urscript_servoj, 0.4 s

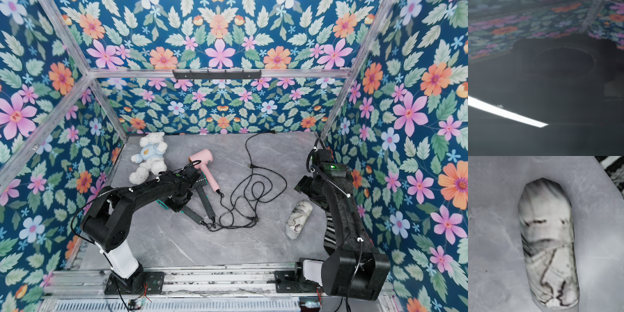R joints -8 74 72 -75 5 36, 247 -349 179, 18 -13 -98, -68 -73 -3, 89. L joints -30 102 65 -50 -16 -85, 295 189 34, 16 24 -96, 82 -58 -1, 33. Camera -109 -48 883, 62 -1 -78, -1 -100 1
servoj([-0.1316, 1.2830, 1.2488, -1.3052, 0.0862, 0.6369]) # right
rq_move(19) # right
servoj([-0.5272, 1.7807, 1.1323, -0.8799, -0.2855, -1.4759]) # left
rq_move(168) # left

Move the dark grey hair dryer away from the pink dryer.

servoj([-0.1114, 1.2874, 1.2800, -1.3219, 0.1438, 0.6721]) # right
rq_move(16) # right
servoj([-0.5283, 1.7946, 1.1197, -0.8588, -0.2929, -1.4772]) # left
rq_move(255) # left
